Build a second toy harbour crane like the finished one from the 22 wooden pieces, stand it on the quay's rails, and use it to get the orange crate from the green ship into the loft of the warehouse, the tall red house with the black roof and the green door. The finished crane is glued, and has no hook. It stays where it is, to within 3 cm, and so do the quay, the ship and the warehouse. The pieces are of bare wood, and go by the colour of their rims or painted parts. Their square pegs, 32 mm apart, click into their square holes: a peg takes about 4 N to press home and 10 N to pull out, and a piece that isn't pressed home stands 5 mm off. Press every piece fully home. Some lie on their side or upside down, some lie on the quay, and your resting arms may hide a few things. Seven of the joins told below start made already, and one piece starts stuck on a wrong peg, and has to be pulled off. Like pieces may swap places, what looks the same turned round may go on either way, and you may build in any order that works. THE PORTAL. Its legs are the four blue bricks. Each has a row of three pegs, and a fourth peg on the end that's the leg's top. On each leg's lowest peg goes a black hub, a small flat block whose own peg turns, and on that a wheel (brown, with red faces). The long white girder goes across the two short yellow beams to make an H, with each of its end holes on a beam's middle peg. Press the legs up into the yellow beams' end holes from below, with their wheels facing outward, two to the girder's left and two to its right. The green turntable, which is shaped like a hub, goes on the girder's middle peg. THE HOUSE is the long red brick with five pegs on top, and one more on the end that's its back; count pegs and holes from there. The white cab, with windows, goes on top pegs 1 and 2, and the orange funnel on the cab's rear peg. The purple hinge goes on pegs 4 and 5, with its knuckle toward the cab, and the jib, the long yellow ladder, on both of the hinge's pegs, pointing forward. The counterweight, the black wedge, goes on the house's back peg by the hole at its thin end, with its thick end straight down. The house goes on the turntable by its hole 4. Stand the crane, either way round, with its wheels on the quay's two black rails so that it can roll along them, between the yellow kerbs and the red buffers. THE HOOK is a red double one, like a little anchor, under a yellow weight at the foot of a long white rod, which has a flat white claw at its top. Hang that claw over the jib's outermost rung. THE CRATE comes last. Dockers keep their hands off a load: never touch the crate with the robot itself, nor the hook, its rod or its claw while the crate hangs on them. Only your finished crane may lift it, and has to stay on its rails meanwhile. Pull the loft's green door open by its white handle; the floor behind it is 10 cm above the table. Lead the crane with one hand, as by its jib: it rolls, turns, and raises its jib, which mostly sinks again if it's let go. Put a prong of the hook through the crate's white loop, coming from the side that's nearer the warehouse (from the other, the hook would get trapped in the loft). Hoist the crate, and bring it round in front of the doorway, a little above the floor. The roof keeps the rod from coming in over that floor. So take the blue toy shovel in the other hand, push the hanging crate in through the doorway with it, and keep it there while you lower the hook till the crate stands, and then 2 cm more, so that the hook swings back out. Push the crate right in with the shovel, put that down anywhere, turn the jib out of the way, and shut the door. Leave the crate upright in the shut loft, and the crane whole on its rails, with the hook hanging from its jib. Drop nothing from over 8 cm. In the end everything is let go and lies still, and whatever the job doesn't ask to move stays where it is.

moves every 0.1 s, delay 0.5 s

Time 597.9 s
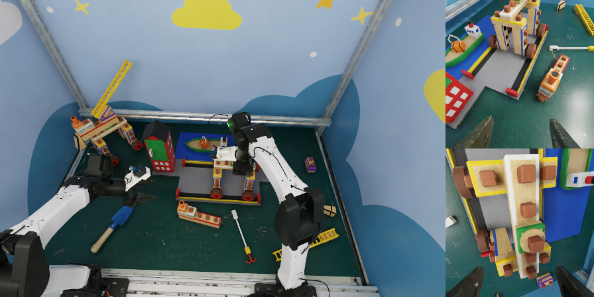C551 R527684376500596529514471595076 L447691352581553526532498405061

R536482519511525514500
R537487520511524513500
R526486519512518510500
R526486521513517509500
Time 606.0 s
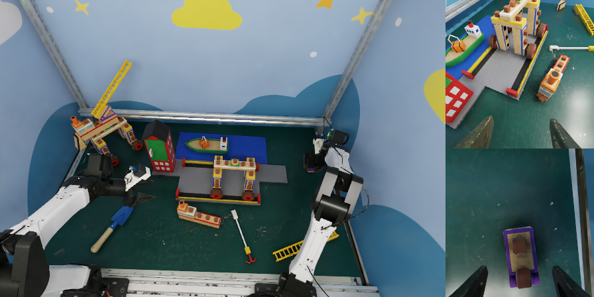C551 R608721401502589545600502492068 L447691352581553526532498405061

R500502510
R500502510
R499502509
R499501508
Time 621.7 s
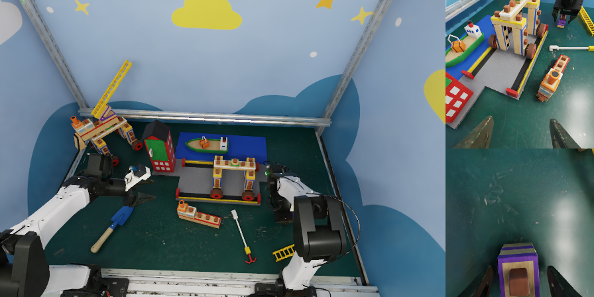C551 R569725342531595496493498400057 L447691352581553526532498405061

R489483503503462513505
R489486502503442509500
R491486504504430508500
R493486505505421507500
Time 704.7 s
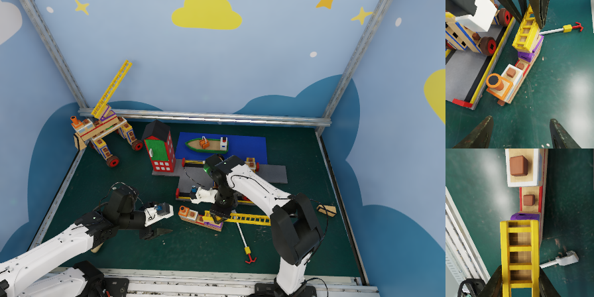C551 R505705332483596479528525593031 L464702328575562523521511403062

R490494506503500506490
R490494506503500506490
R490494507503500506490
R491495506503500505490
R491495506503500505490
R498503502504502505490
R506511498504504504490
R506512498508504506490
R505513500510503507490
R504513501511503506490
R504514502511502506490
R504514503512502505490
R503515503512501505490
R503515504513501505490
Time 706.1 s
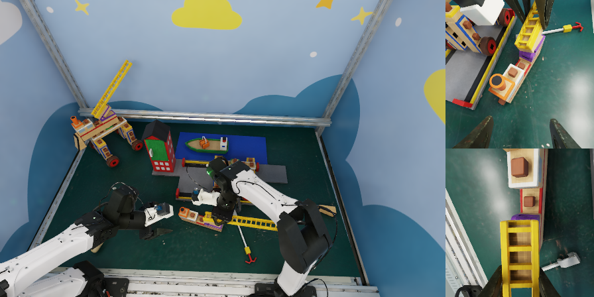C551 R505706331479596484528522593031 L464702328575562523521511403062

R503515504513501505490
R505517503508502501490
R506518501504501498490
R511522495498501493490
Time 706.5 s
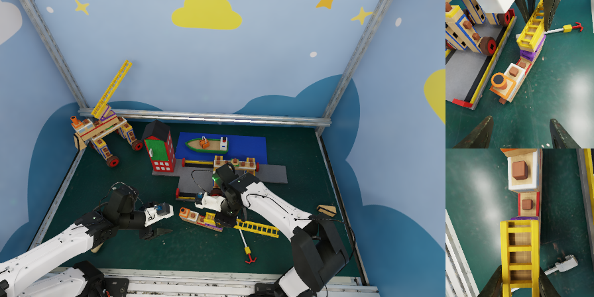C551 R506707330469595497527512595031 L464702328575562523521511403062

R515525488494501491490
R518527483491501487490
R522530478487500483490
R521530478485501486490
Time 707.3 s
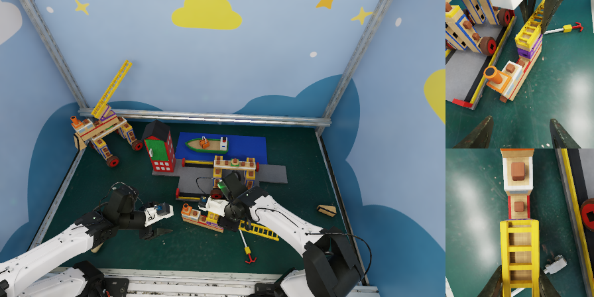C551 R508709332466593512529498596031 L464702328575562523521511403062

R520531474494500491490
R520528475493499486490
R521527476491499483490
R520526479487500482490
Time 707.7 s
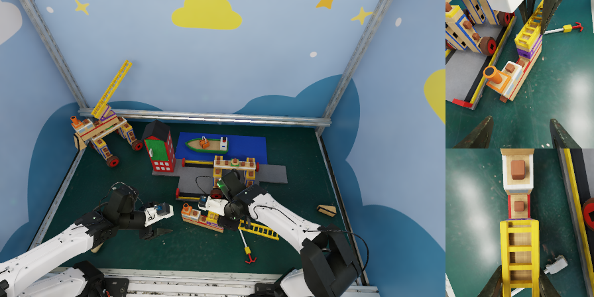C551 R508710332466593510529500596031 L464702328575562523521511403062

R520524480484501483490
R521526481483501487490
R521527480483502491490
R521530478485501494490
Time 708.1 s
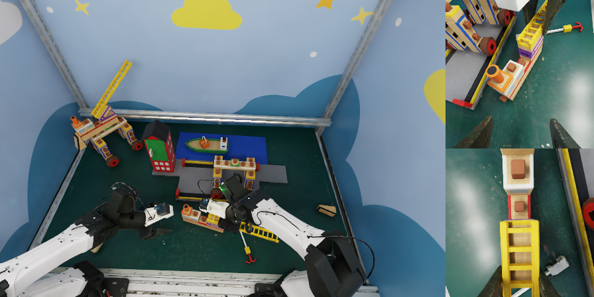C551 R508710331465592514529496596031 L464702328575562523521511403062

R521532476487501496490
R512523482495500498490
R503513489501499501490
R497505495502499502490
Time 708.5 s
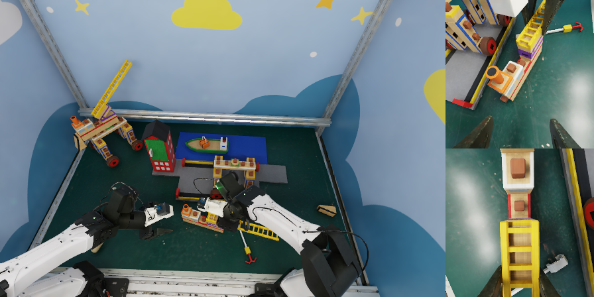C551 R508710331469594511529498596031 L464702328575562523521511403062

R492498501504499504490
R492494502500499500490
R493490502496500495490
R493491502497500498490
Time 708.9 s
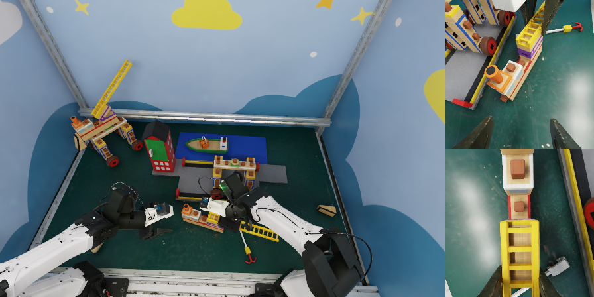C551 R508711331464592512529499596031 L464702328575562523521511403062

R491493505500500505490
R490495505502499508490
R488494506503499509490
R488494506503499508490
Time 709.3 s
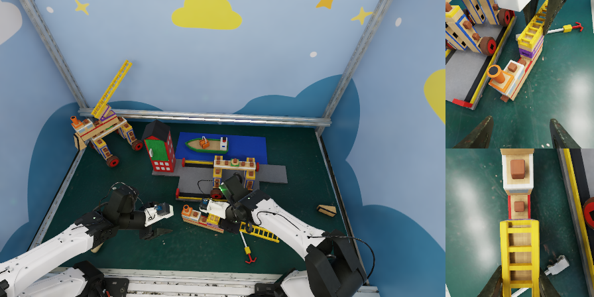C551 R508710331464592514529497596031 L464702328575562523521511403062

R488494506503499508490
R488494506503499508490
R487494506503499508490
R488494506503499508490
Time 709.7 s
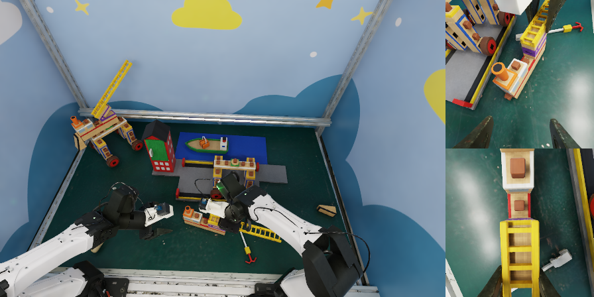C551 R509710329470595509529500596031 L464702328575562523521511403062

R488494506503499508490
R488494506503499508490
R488494506503499508490
R488494506503499508490
R488494506503499508490
R488494506503499508490
R488494506503499508527
R488494506503499508527
R488494506503499508524
R488494507503499507500
R488495508503499507500
R488494508503499507500
R493483506503499507500
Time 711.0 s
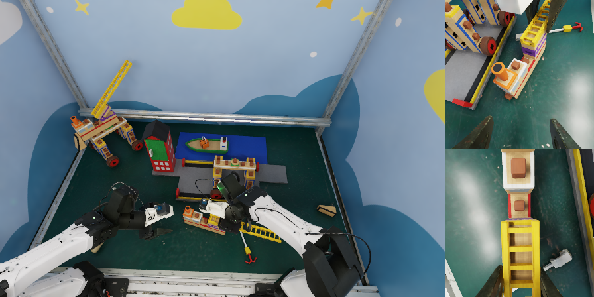C551 R509710329470595509529500596034 L464702328575562523521511403062

R497471505503499507500
R502458504504500507500
R503448505505501507500
R507451506506508506500
R510458505506514504500
R513468507506520503500
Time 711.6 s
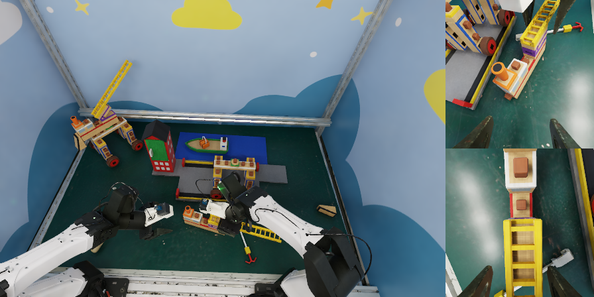C551 R510709329470595508530501596057 L464702328575562523521511403062

R514472511507525502500
R514475515509527502500
R514476518510529503500
R514477520512529504500
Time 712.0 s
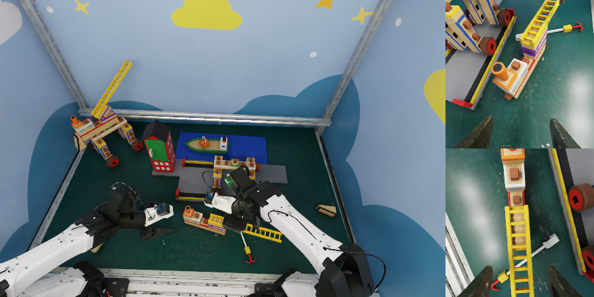C551 R514697328468594513534499594057 L464702328575562523521511403062

R514479521512529504500
R515481521512529504500
R516484521512529504500
R518487522512529504500
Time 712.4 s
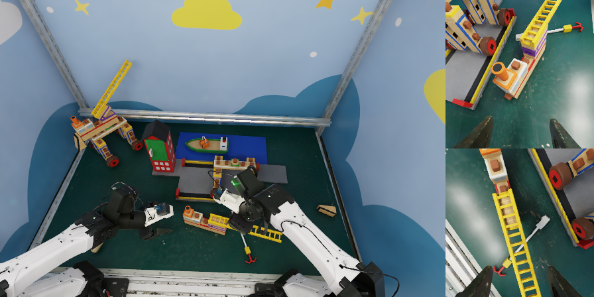C551 R520692326474594520551496586057 L464702328575562523521511403062

R520489522513529504500
R522493522513530503500
R522494523513529502500
R523494525514529502500
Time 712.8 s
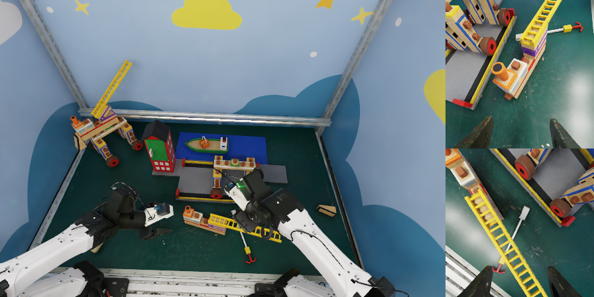C551 R526688328482593533572489569057 L464702328575562523521511403062

R524494526514529502500
R524494527515529502500
R524494528516529502500
R524495529516529501500
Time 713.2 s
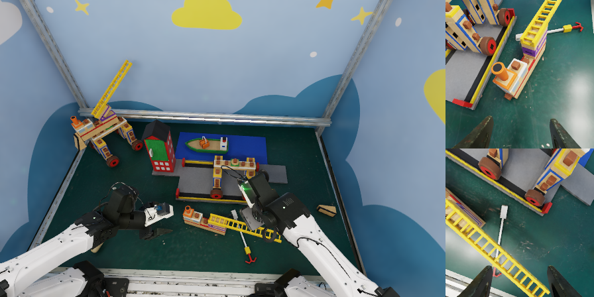C551 R535686330495590544588483544057 L464702328575562523521511403062

R525496529516529501500
R525498529516529500500
R525499529516529500500
R525500528516529499500
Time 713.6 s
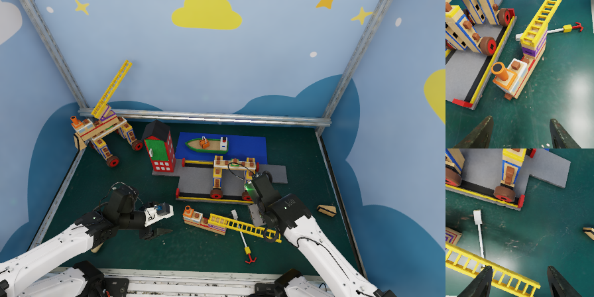C551 R544687332511587548596478518057 L464702328575562523521511403062

R526500528516529499500
R526501528516529499500
R527501527516529499500
R527502526516529499500
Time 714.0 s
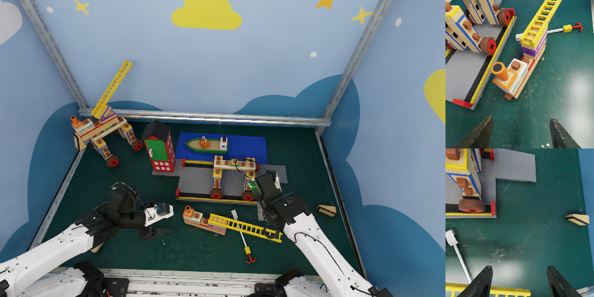C551 R553688335528583548596474490057 L464702328575562523521511403062

R527502526516529498500
R526502525517528498500
R526501526517528498500
R525499526518528499500
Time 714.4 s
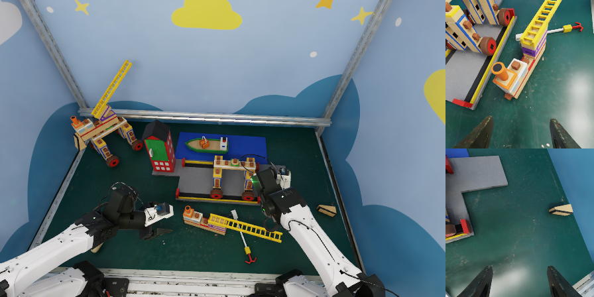C551 R561691338544579543588471463057 L464702328575562523521511403062

R525498526518529499500
R524497527519528499500
R524498526519528498500
R524500524518528497500
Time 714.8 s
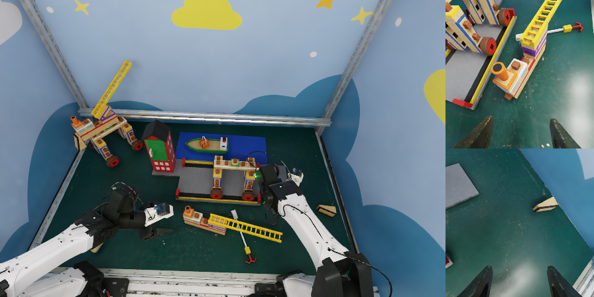C551 R570695341557575532573470439057 L464702328575562523521511403062

R524501522517528497500
R524501520517528497500
R525502518516528496500
R525504517515528496500
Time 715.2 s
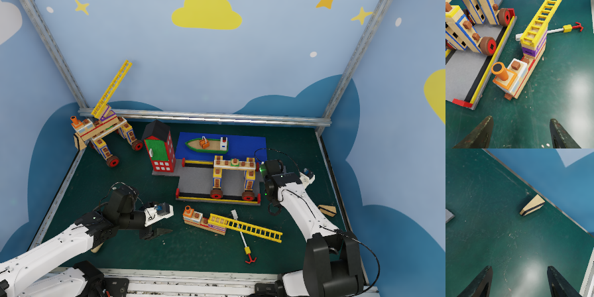C551 R577698343566573520553474419057 L464702328575562523521511403062

R525506516514528495500
R526508515514528495500
R526509513513528494500
R526511512511525494500
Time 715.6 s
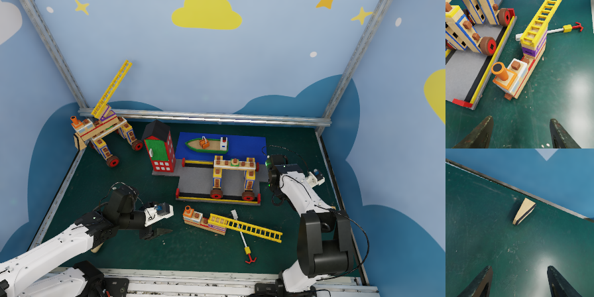C551 R584701346570571507529481406057 L464702328575562523521511403062

R523512510510520494500
R520511508508516494500
R516507508507511495500
R514506510506506495500
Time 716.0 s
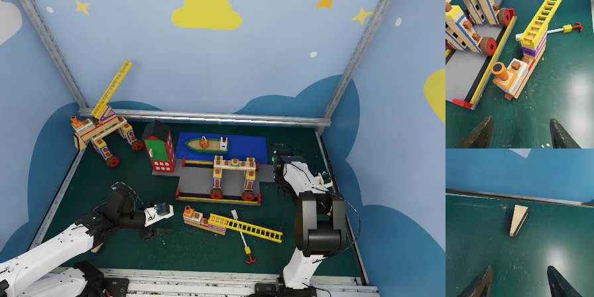C551 R591705349571570493501489401057 L464702328575562523521511403062

R512506510505503496500
R512507510504502496500
R512509510503501496500
R512511509503500496500
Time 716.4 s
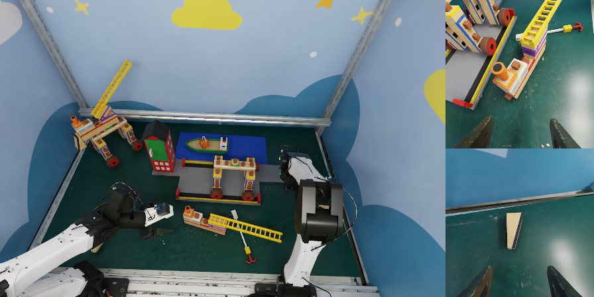C551 R596709349570569482481493402057 L464702328575562523521511403062

R512511509503500496500
R511511507502499496500
R509508507501499496500
R507507506500499496500
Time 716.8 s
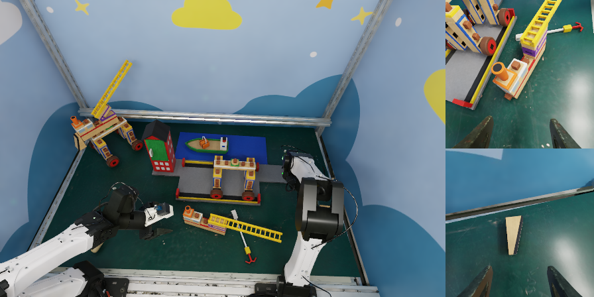C551 R598710350569569480476496403057 L464702328575562523521511403062

R507506506500499496500
R507505506500499496500
R507504506500499496500
R507504506500499496500
